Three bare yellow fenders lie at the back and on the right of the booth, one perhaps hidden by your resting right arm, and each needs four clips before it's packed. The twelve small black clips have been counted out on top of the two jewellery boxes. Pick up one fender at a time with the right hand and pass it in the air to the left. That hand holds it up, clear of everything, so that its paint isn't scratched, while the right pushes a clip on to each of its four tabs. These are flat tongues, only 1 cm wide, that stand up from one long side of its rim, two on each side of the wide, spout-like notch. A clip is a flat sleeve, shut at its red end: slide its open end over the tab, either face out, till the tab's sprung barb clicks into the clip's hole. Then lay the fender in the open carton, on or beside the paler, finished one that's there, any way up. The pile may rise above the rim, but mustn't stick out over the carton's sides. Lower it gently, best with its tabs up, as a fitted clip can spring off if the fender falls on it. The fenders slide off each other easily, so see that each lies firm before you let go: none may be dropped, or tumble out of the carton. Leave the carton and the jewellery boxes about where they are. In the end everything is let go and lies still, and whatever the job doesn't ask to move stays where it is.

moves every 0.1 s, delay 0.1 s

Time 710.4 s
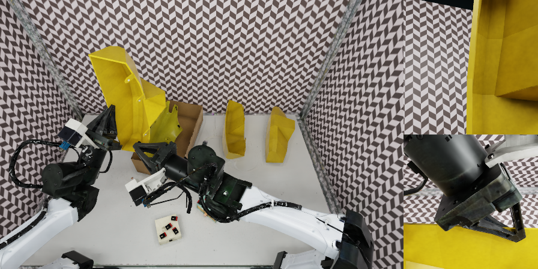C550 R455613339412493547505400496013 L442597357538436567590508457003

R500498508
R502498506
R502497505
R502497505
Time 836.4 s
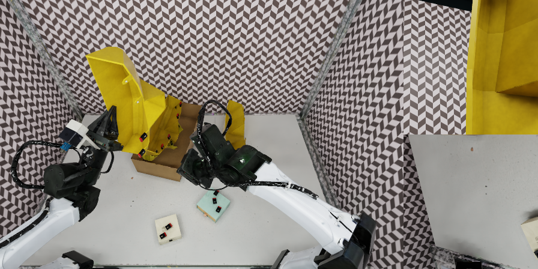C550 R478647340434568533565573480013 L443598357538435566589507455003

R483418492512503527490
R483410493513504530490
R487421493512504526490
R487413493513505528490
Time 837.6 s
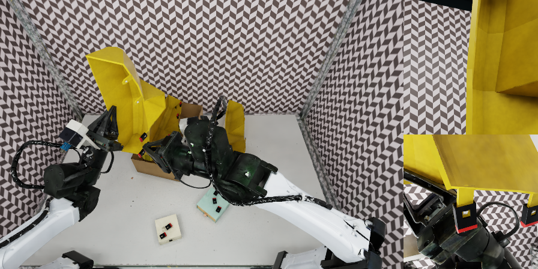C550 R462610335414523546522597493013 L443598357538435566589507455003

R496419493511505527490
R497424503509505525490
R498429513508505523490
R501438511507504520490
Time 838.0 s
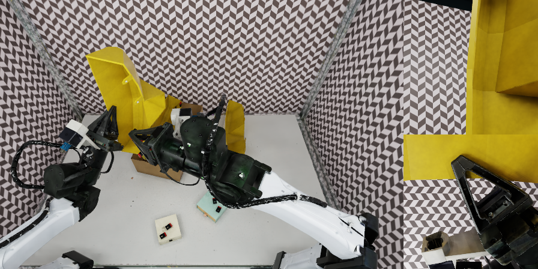C550 R455597336413506549507600500013 L443598357538435566589507455003

R507449504506503516490
R513457497505502513490
R515457495505502512490
R515458495505502512490
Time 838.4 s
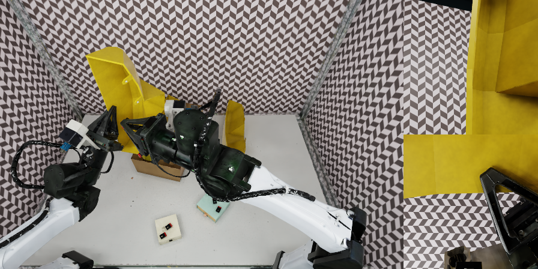C550 R453594338413502550503600501013 L443598357538435566589507455003

R515459495504501512490
R513465495504501510490
R511475495503501507490
R509485496502501504490
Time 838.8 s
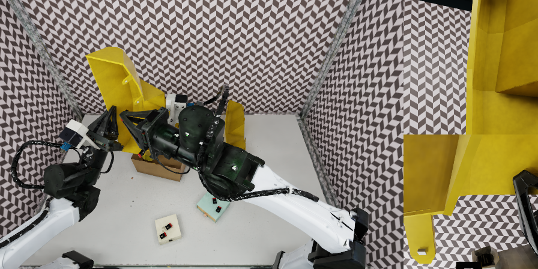C550 R455586338414493551494600504013 L443598357538435566589507455003

R506492497
R502498499
R499503500
R498504500
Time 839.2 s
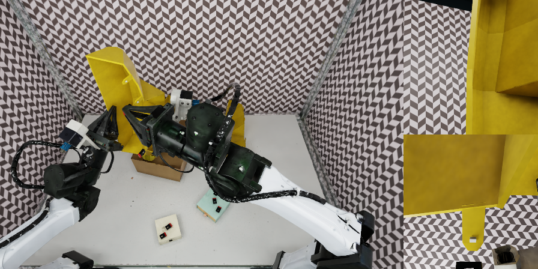C550 R457583337415490552492599506013 L443598357538435566589507455003

R498505500
R498504500
R498504500
R498504500
R499504501
R499504501
R498504500
R498504500
R499503500
R499503501
R499502500
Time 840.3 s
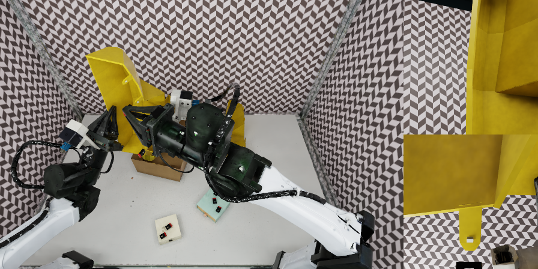C550 R457583337415491552492600505013 L443598357538435566589507455003

R499502500
hold
R500502503
R502501505
R503502508500502500490
R505502511
R508502515500504500490
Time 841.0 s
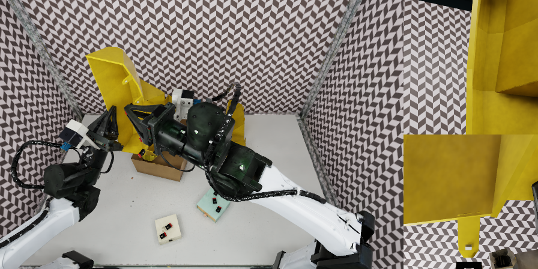C550 R458584339416491553492600505013 L443598357538435566589507455003

R511501519500505500490
R510501518500505500490
R507501512500503500490
R503501507
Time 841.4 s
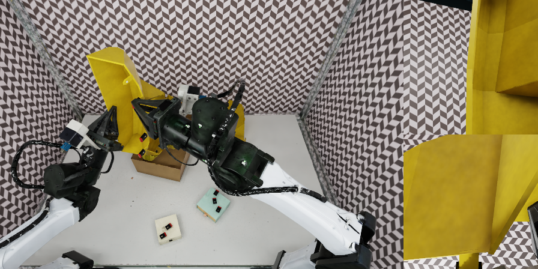C550 R460584343418491556493600506013 L443598357539436566589508455003

R503501505
R502501504
R502501504
R501501503
R501501503500501500490
R499500500
R498501497500500500490
R496501495500499500490
R496500494
R494500492500498500490
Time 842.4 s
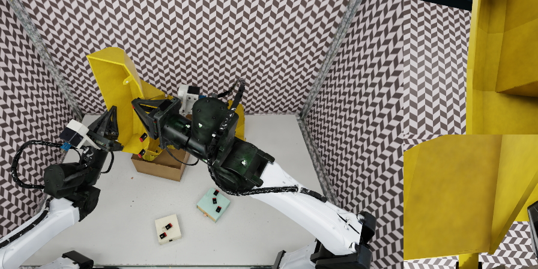C550 R460584343418491556493600506013 L443598357539435566589508455003

R494501492
R495501494
R496502495
R496502495
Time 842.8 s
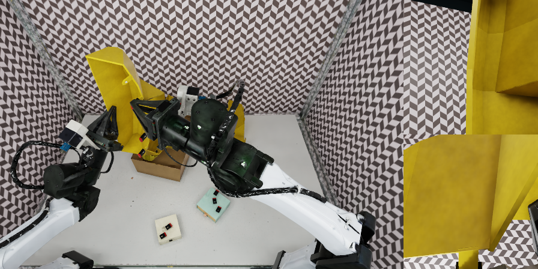C550 R460583342418490556492600506013 L443597356539435565589508455003

R496502495
R496502495
R496502496
R496502496
R497503497 L501501502
R497503497 L501501502
R497503497 L501502502
R497503497 L501502502
R497503498 L501501502
R498503498 L501501502
R498503498 L501502502
R498503498 L501502502
R498503498499498499515 L501502502
R498503498499498499515 L501502502
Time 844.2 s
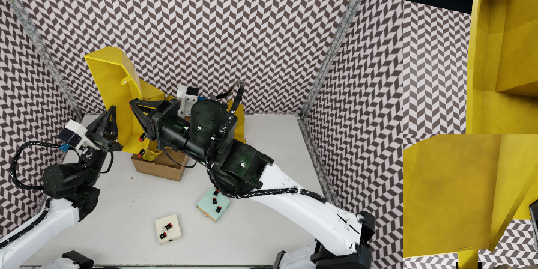C550 R460583342418490556492599506015 L443597356539435565589507455003

R498503498499499499513 L501501502
R503498506500503502500
R506494510501505503500 L500498499
R506494510501505503500 L499497499
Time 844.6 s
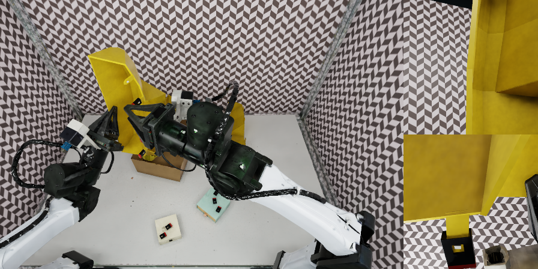C550 R457585338414493551495600504028 L443598357539436567589507455003

R516497504501505502500 L499497498
R526500499501505501500 L499497498
R531513498500503495500 L499496498
R533518498501501492500 L499497498
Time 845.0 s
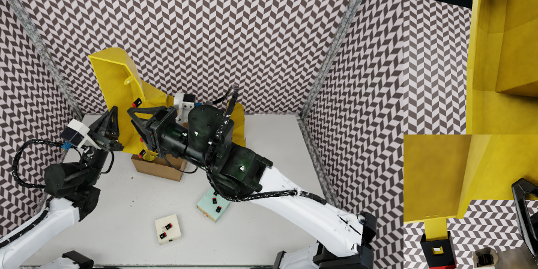C550 R461590339415496553497600503028 L443598357539437567589507455003

R529523499500499488500 L499497498
R522535499499496484500 L499497498
R517543498498493481500 L500498499
R516545497498493480500
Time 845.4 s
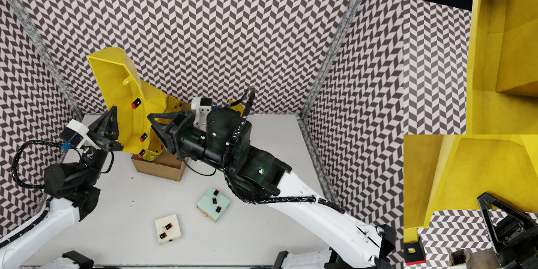C550 R469598341416507554509600501028 L443598357539436566589507455003

R517544495498492480500
R518542493499492481500
R518540493499492482500
R518541494499492481500
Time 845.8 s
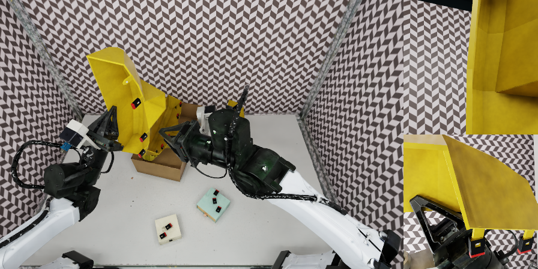C550 R474612343417526549528596498028 L443598357539435566589508455003

R518541494499492481500
R518541495498492481500
R519544495498492481500
R519545495498492480500
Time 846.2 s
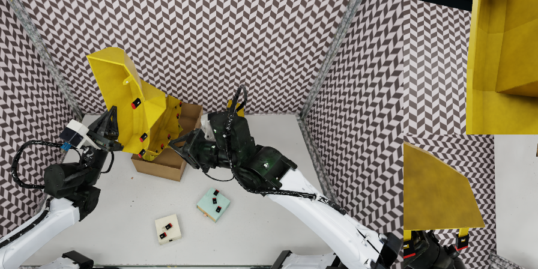C550 R479624343420541544545589498028 L443598357539436566589508455003

R517545496498492481500
R517546497497492480500
R518548498497492480500
R518547498497493480500
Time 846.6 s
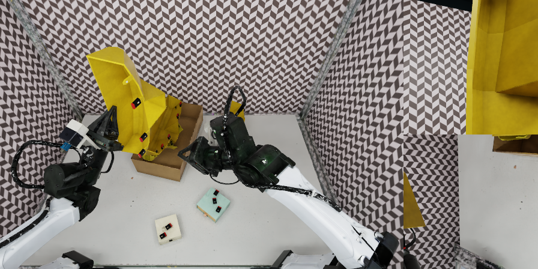C550 R484637344427557538561579498028 L443598357539435566589508455003

R518547497496493480500
R519546498497493480500
R519545499497493480500
R521547500497494479500
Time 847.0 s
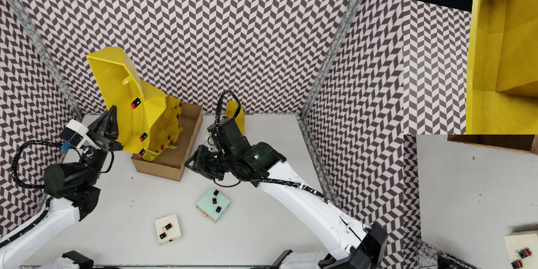C550 R489651344436571531574567499028 L443598357539435566589508455003

R522547500497494479500
R523545501498494479500
R524546501498494479500
R524546502498494478500
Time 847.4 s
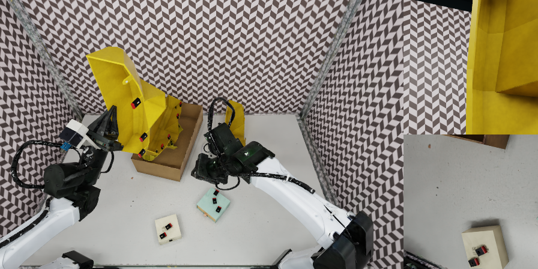C550 R493664344449582525585553502028 L443598357539435566589508455003

R524545502498495479500
R525545502497495478500
R525542501498495479500
R524538501498495480500
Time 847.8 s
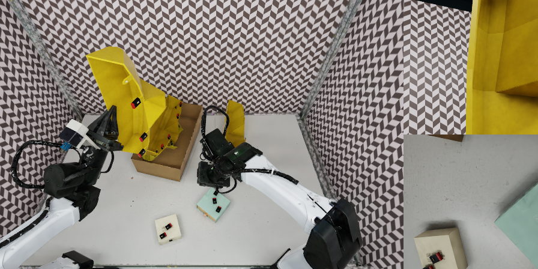C550 R498678346463591520593536505028 L443597357539435566589507455003

R521530500498496484500
R518524500499497486500
R517521500499497488500
R516520499499498488500
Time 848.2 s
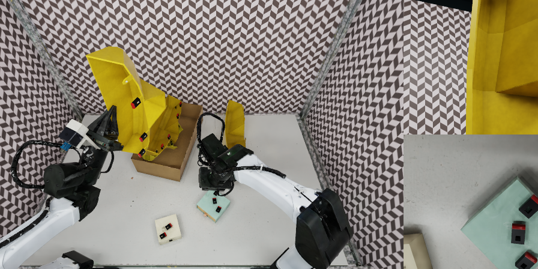C550 R502686346474595518596525508028 L443597357539435566589507455003

R514518499498498489500
R513515499499498491500
R512513499499498492500
R511512498499498492500
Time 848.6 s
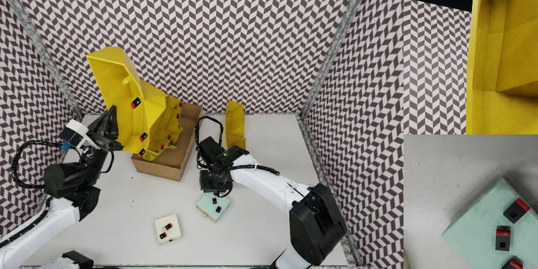C550 R504690346480597517598519510028 L443597357539435566589507455003

R511512499499499492500
R511512499499499492500
R510509498499499494500
R508506498499499495500
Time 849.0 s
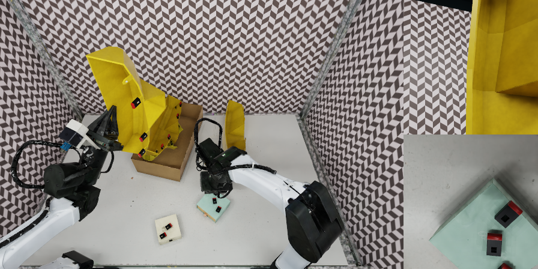C550 R505692347483597516598515510028 L443597357539435566589507455003

R508505497499499495500
R507504497499499496500
R507504497499499496500
R507504497499500496500
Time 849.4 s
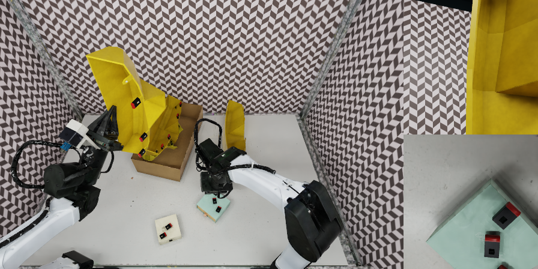C550 R505693347484597516598514511028 L443597357539435566589507455003

R507503497499500496500
R506503497498500497500
R504502497
R502501498
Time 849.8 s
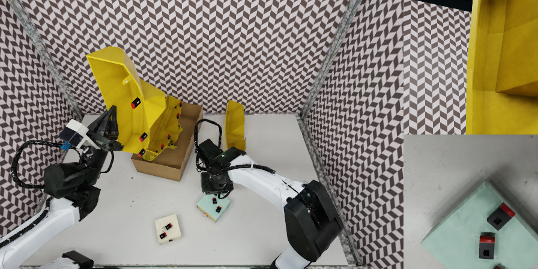C550 R506693347486598516599512511028 L443597357539435566589507455003

hold
hold
hold
R499498501
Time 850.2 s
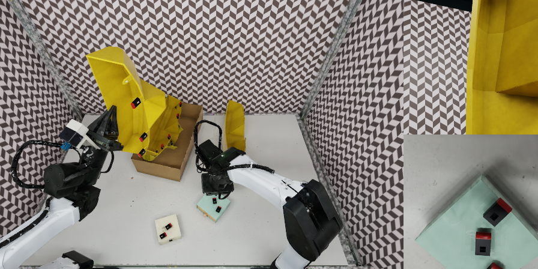C550 R507694346487598515599511511028 L443598357539435566589507455003

R499498501
R499498501
R499498501
R499498501
R499498501
R499499501
R499499501
R499499501
R499499501
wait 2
R496500498501496500500
R493501495501491499500
R488502490501484498500
R483502487502478498500
R480502484502474497500
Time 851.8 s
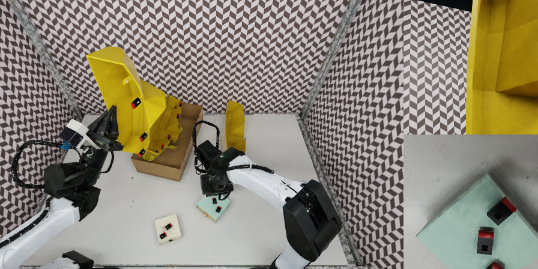C550 R505694344487598514597510522028 L443598357539435566589507455003

R480503485502473497500
R479503485503472497500
R479503485503472497500
R479502485503471497500
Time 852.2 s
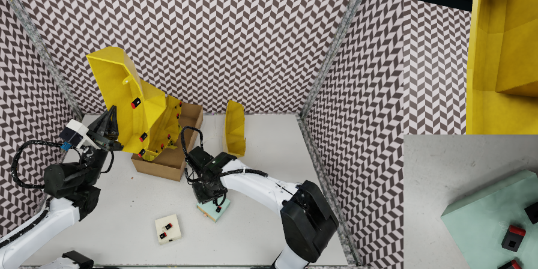C550 R499694339486598512588507547028 L443598357539435566589507455003

R478502486503472497500
R479502487503472497500
R479503485503471497500
R480503485503471497500
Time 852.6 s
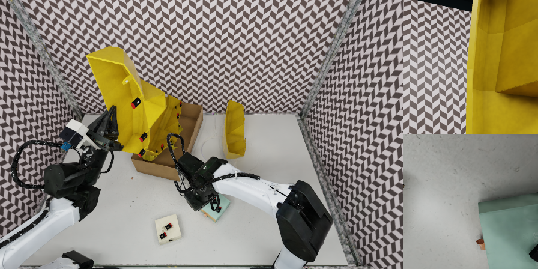C550 R492694335485598511572504569028 L443598357539435566589507455003

R480503484503471497500
R480503485503471497500
R480503484503471497500
R481503484503471496500
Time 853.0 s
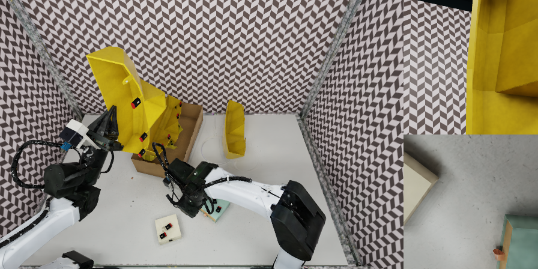C550 R486695331484598509550500586028 L443598357539435566589507455003

R481503484503471496500
R481503484503471496500
R482504483503471496500
R483504482502471496500
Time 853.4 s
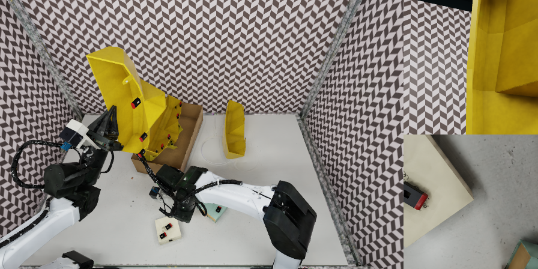C550 R479695327483598509525496597028 L443598357539435566589507455003

R483504482502471496500
R483504482502471496500
R482504482502471496500
R483504481502471495500
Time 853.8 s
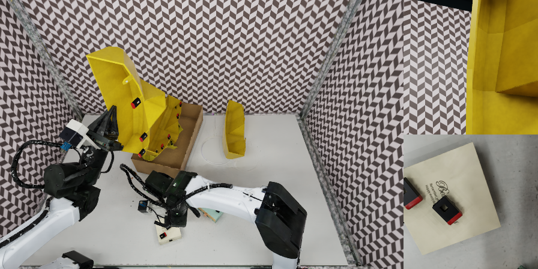C550 R473695323483598507497493600028 L443598357539435566589507455003

R484504482502472495500
R490504486501479496500
R492505487501481496500
R494505487501482496500
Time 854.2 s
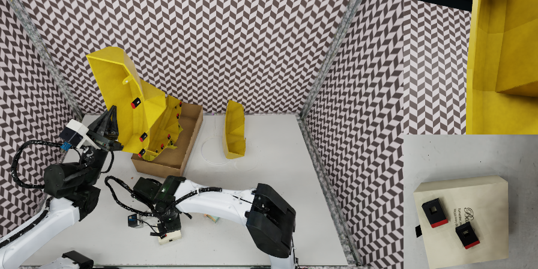C550 R468695320484599506475490596028 L443598357539435566589507455003

R492505487501483496500
R494505488500486497500
R495505489500487497500
R496505490500488497500
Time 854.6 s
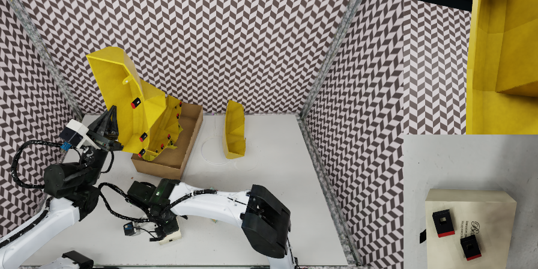C550 R465695318485599506462489592028 L443598357539435566589507455003

R495504489500488497500
R494504488500487497500
R496505489500489496500
R498505491499492497500
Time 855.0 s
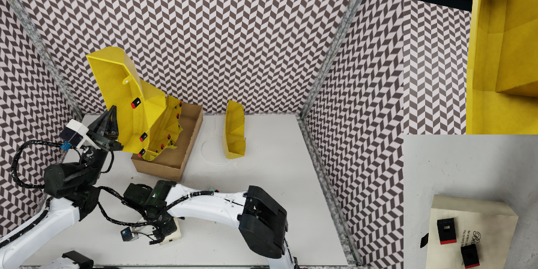C550 R462695316485599506453488587028 L443598357539435566589507455003

R501505493499495497500
R503505494499497497500
R502505494499498497500
R502505494499498497500
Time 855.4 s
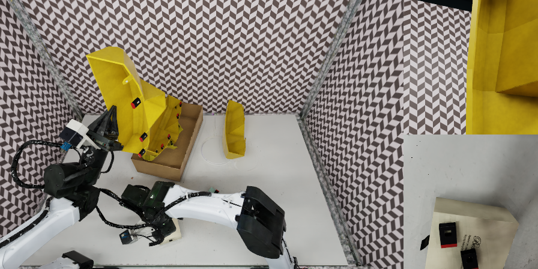C550 R462695316486599505450488586028 L443598357539435566589507455003

R502504495499498498500
R501502496
R501501498
hold
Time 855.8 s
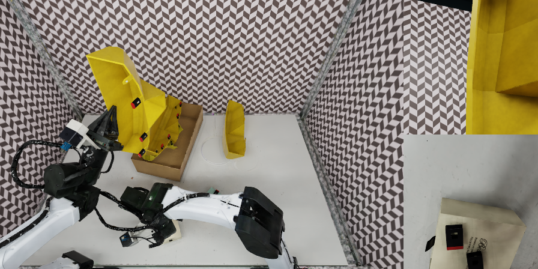C550 R462696315487599505449489585028 L443598357539435566589507455003

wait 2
R502510499498500498500
R503518499498500495500
R503518499498500496500
R504519499498500495500
R504516499498500496500
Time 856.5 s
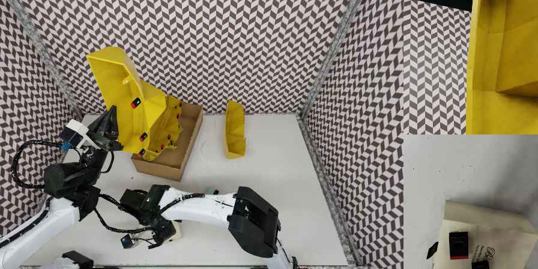C550 R463700315491600503448493585028 L443598357539435566589507455003

R504517499498500496500
R504516499498501496500
R504514499498501497500
R504513499498501497500
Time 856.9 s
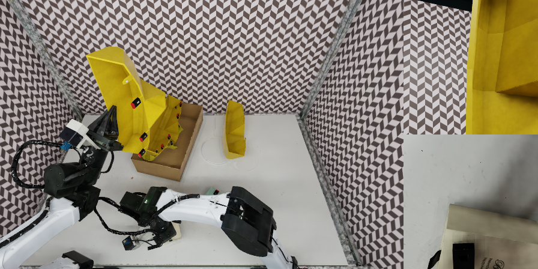C550 R464704314495600502447496585028 L443598357539435566589507455003

R504513499498501497500
R504514499498501497500
R504513499498501497500
R503509499
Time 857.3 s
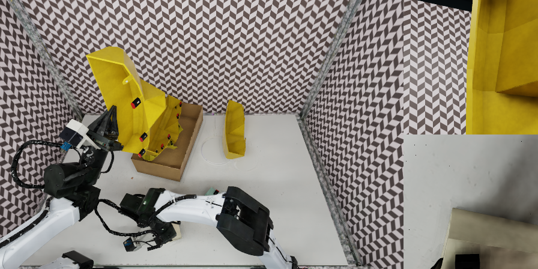C550 R464707314498600501447498585028 L443598357539435566589507455003

R502506499
R502504500
R502504500
R502504500
R502504500
R502503499
R501503499
R501503499
R501503499
R501502498
R501502498499500500472
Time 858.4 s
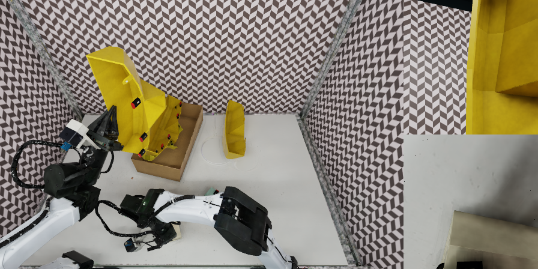C550 R464708314499600501447499585028 L443598357539435566589507455003

R501503498499500500472
R500502501501500500488
R499502501501500500488
R499502501501500500488
R498496503502500502490
R496489504503500504490
R494478505504500507490
R492467505505500510490
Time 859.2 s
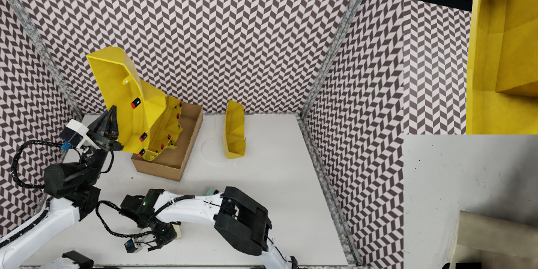C550 R465708313499600499447500585013 L443598357539435566589507455003

R492454507504504512490
R493442508504508514490
R494438508503515516490
R494437509502520518490
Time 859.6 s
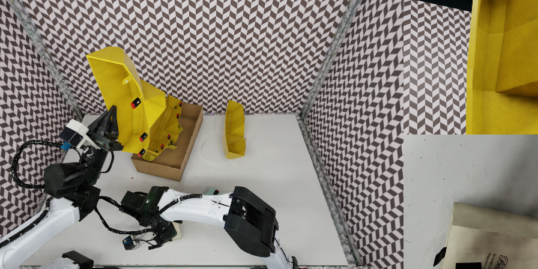C550 R464699314491600502452494587013 L443598357539435566589507455003

R494437509501524519490
R494439508500525520490
R494441507500526520490
R494442508500526521490
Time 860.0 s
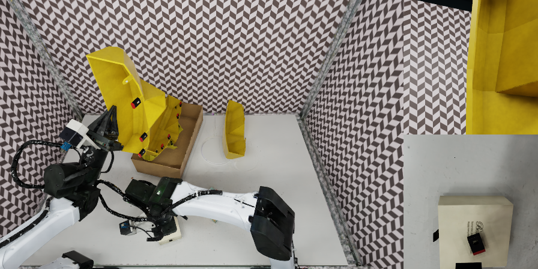C550 R464686316477597505473489596013 L443598357539435566589507455003

R495442508499526521490
R494442509499526522490
R494441509498526522490
R494440510497525523490
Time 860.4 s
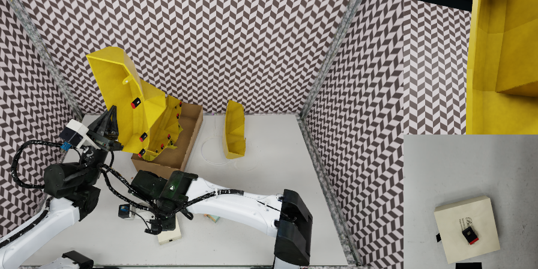C550 R463674317465593510498489599013 L443598357539435566589507455003

R493437510496525524490
R492433511496525526490
R491429511496524528490
R491428510496524528490
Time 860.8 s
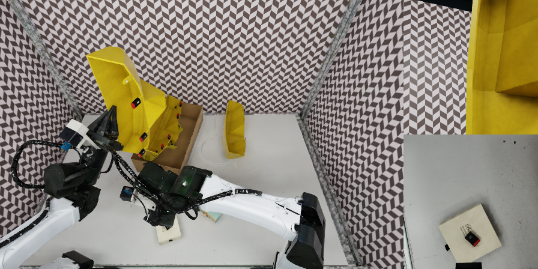C550 R463663318454587514522496598013 L443598357539435566589507455003

R492428511495523529490
R493428511494523529490
R494429511493522529490
R494427510493522530490
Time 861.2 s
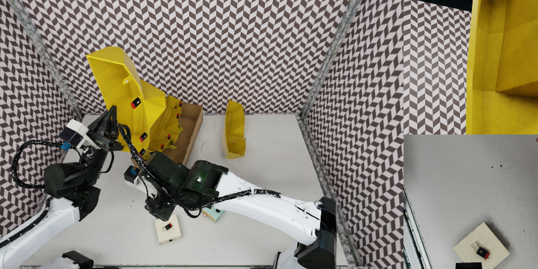C550 R462652320442579519542509590013 L443598357539435566589507455003

R494426509493521531490
R496425509493521531490
R497424510493520532490
R497422511493520532490
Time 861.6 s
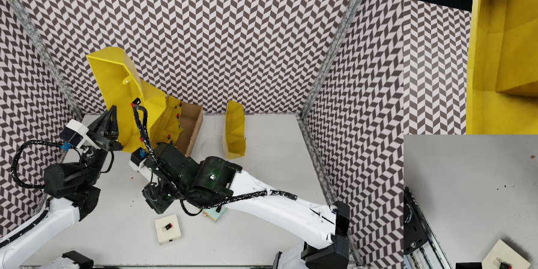C550 R460640321432569523554527579013 L443598357539435566589507455003

R498421511493520532490
R499420510492520533490
R501420510492519533490
R503419510492519533490
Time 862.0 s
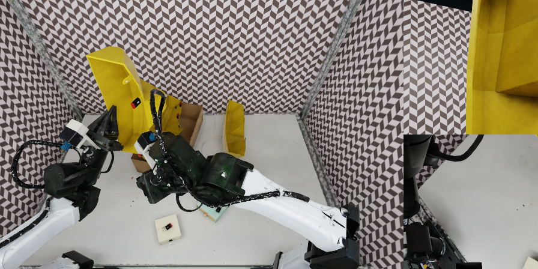C550 R458629322423557527559548565013 L443598357539435566589507455003

R504417511492519534490
R505416511491518534490
R507416510491517534490
R508428508495514528490
